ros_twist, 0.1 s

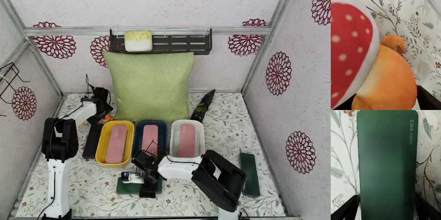R 176 20 17, 0 33 -94, 100 0 0, 86. L 562 287 32, 44 29 -85, 74 -66 15, 86. Camera -108 -69 878, 64 -1 -77, -2 -100 0

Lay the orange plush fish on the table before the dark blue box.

right_twist: {linear: {x: 0.000, y: 0.000, z: 0.000}, angular: {x: 0.00, y: 0.00, z: 0.00}}
right_gripper: {position: 0.082}
left_twist: {linear: {x: 0.004, y: 0.002, z: 0.012}, angular: {x: 0.03, y: -0.05, z: 0.02}}
left_gripper: {position: 0.086}
